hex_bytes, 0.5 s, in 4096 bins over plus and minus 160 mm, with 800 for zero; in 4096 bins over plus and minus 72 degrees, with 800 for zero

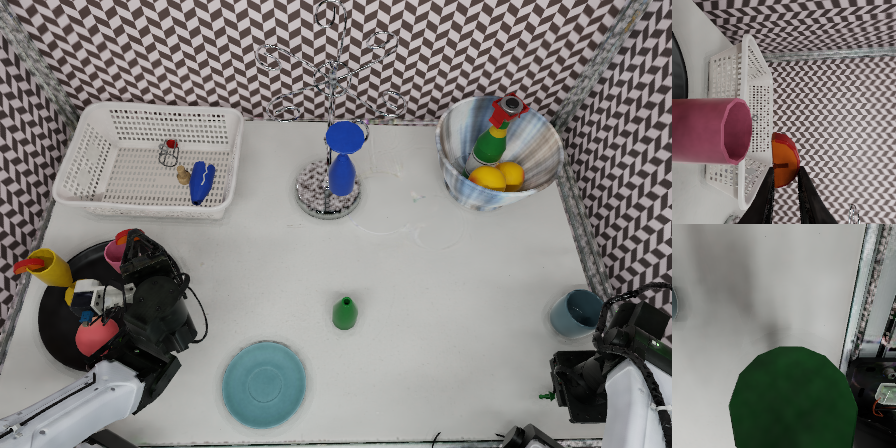R 397 783 125, 5 100 0, 2 -1 -100, 7. L -296 665 339, -50 8 86, 0 -100 9, 20. Camera 851, 3 87 49, 100 -3 0

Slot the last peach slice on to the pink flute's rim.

800800800800800800FFF8207A08087F37FE7FACE2
